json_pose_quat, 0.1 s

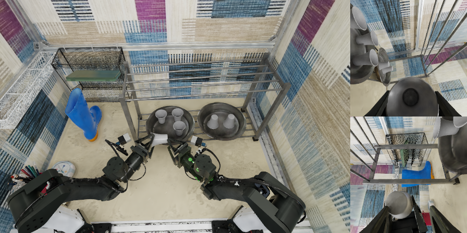R 289 -44 202, 74 68 2, 1 2 -100, 61. L 303 32 225, 80 -59 13, -18 -3 98, 60. Camera -111 -64 885, 63 0 -78, -2 -100 -1
{"right": {"position": [0.289, -0.044, 0.202], "rotation": [0.655, -0.640, 0.285, -0.283], "gripper": 0.061}, "left": {"position": [0.303, 0.032, 0.225], "rotation": [0.645, 0.608, 0.261, 0.382], "gripper": 0.060}}

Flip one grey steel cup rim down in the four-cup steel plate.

{"right": {"position": [0.296, -0.037, 0.219], "rotation": [0.671, -0.623, 0.278, -0.290], "gripper": 0.060}, "left": {"position": [0.300, 0.028, 0.223], "rotation": [0.647, 0.613, 0.253, 0.375], "gripper": 0.054}}
